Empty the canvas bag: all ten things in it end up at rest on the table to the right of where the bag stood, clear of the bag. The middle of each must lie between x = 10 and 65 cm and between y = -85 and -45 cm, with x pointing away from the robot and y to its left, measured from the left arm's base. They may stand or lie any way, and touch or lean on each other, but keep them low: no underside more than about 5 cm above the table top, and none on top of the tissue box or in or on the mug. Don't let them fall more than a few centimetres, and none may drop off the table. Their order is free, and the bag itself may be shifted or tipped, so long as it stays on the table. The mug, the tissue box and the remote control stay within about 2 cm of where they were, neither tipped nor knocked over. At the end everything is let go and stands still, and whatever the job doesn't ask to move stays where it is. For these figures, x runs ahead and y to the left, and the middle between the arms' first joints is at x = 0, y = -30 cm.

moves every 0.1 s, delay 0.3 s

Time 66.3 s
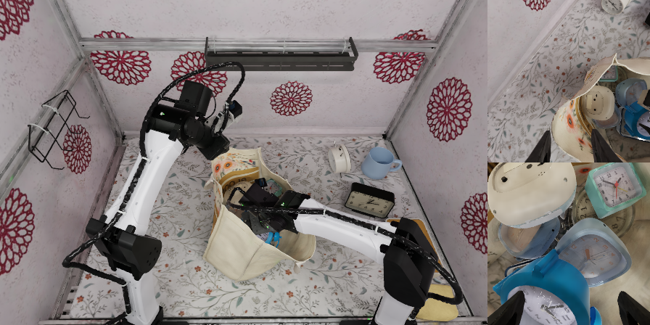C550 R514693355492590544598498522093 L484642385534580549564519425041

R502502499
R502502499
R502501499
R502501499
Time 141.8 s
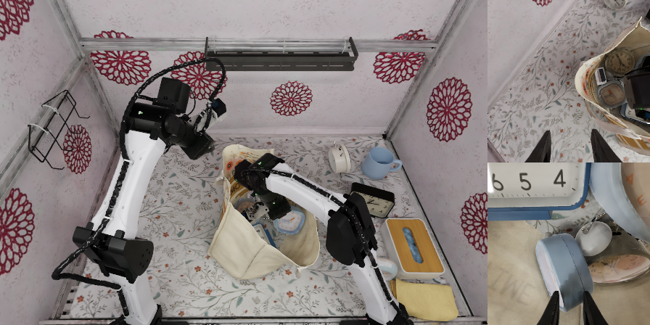C550 R528698365536592515467498594023 L474639383535580549563518425041

R492517503500503505500
R492517503500503505500
R491516503500502504500
R491516502499501504500
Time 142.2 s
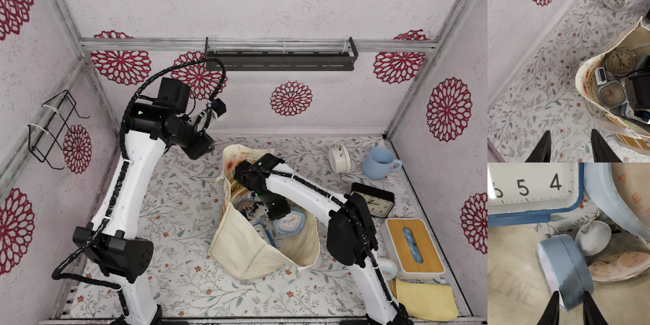C550 R528698364536592514472496596023 L474639383535580549563518425041

R491515502499501503500
R492515503499501503500
R492515502499501503500
R492515503499501503500
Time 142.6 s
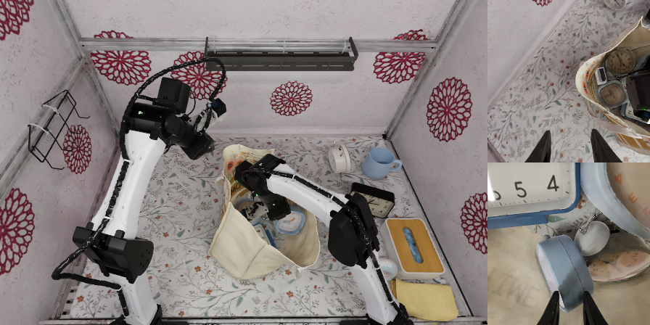C550 R528698365535592515473495596023 L474639383535580549563518425041

R492515502498500503500
R493514502
R493514502
R494514501
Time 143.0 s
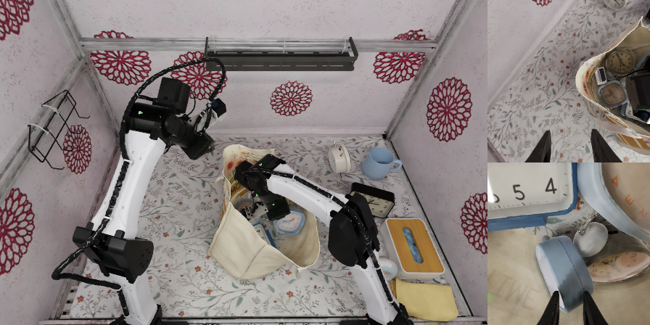C550 R527698365535593515473494596023 L474639383535580549563518425041

R494513501
R495512501
R497511500
R498511501
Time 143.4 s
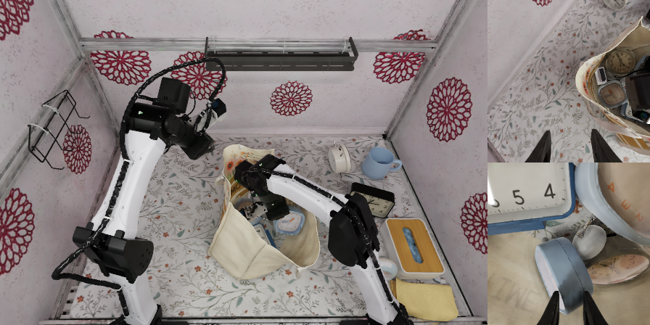C550 R526698365533593515474494596023 L474639383535580549563518425041

R499510501
R500510501
R499509501
R499509501
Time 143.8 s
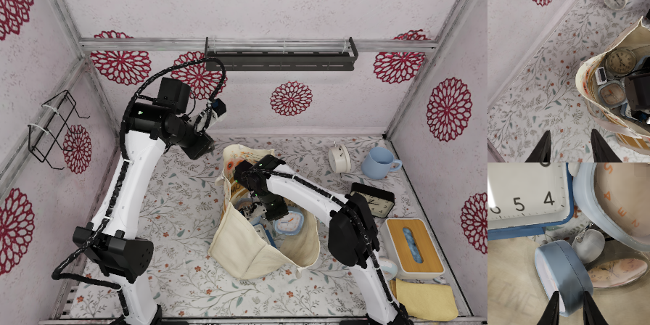C550 R525699365531594515474494596023 L474639383535580549563518425041

R499509501
R500509501
R500509501
R500509501
R500509501
R500509501
R500509501
R500509501
R503502498499500498505
R505495495499500498505
R505495496499500498540
R506495497500500498540
R504494501502499499540
R501492506504499500524
R500491509505499501513
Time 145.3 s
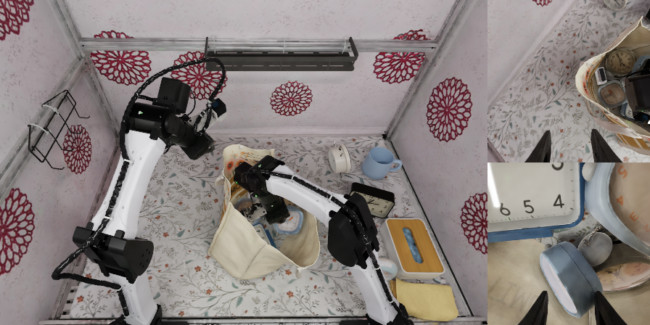C550 R526700362532594511474498596055 L474639383535580549563518425041

R498489511507499501500
R498490512507500501500
R498490511507500502500
R497490510506500502500
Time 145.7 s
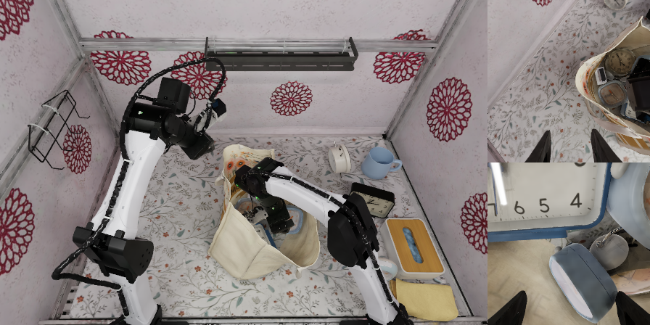C550 R527701360534594507474502596089 L474639383535580549563518425041

R503492511502501503500
R509494511499503504500
R514497508496504504500
R514499504493503504500
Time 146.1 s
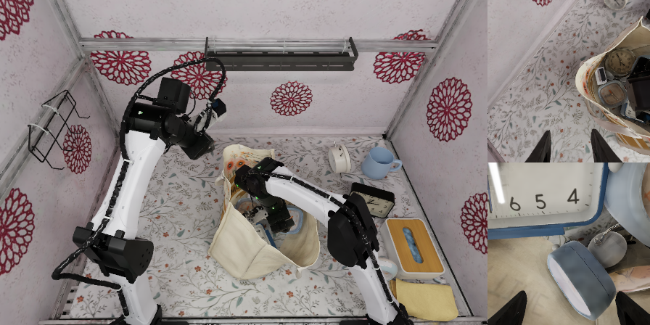C550 R527700361534593509474500596089 L474639383535580549563518425041

R507499499494501504500
R500499495495499503500
R496498494497498502500
R497498495498499502500
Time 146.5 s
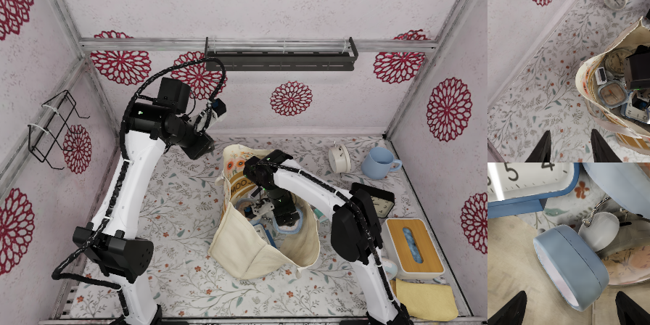C550 R532700366533594506479501598089 L474639383535580549563518425041

R497498496498499502500
R497498496498499502500
R497498496
R498498497
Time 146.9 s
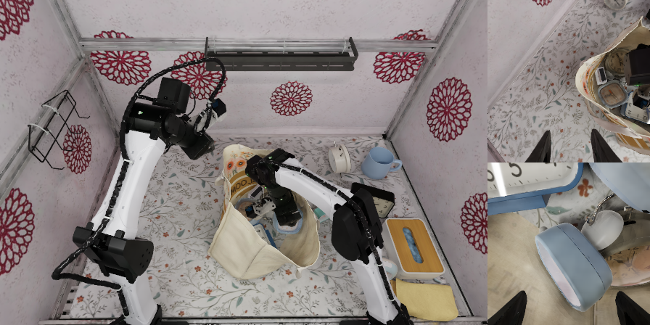C550 R533700365532594504479503598089 L474639383535580549563518425041

R498498499
R499498500
R499498500
hold
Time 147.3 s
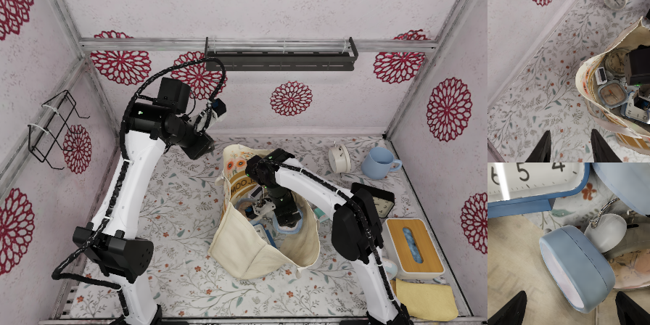C550 R532700364531595503478504598089 L474639383535580549563518425041

hold
R497500504500492500500
R494500509500484500500
R493501510500481500500
R493502511500483500500
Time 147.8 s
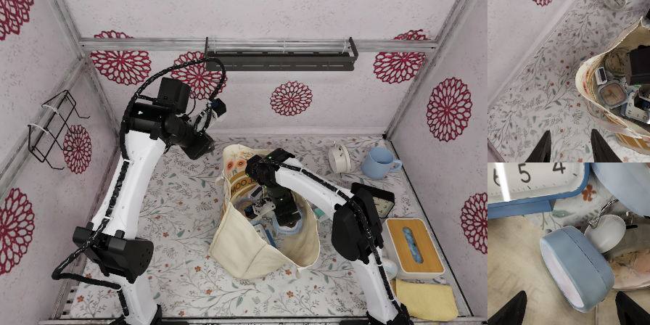C550 R532700364531595503478505597089 L474639383535580549563518425041

R495506509500488499500
R497508508501493498500
R500515506499496497500
R503520505498498496500
